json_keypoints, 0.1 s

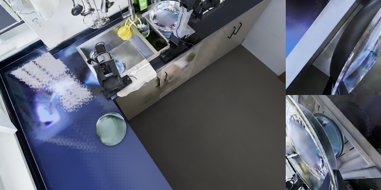R 113 -427 93, 46 42 -78, -61 -48 -63, 8. L 164 236 -4, 33 15 -93, 61 -79 9, 8. Camera -511 305 1006, 34 -16 -93, -57 -82 -6
{"right": {"points": [56.7, -477.8, 186.6, 121.1, -420.4, 102.0, 103.9, -434.0, 84.4]}, "left": {"points": [124.3, 217.5, 107.7, 172.6, 225.1, -2.8, 155.5, 247.1, -5.2]}}

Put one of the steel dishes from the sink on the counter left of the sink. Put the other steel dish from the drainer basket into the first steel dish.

{"right": {"points": [84.2, -437.7, 184.9, 137.4, -377.9, 95.0, 124.3, -387.2, 83.2]}, "left": {"points": [128.8, 241.5, 150.0, 170.3, 225.6, 38.1, 159.1, 241.5, 33.5]}}
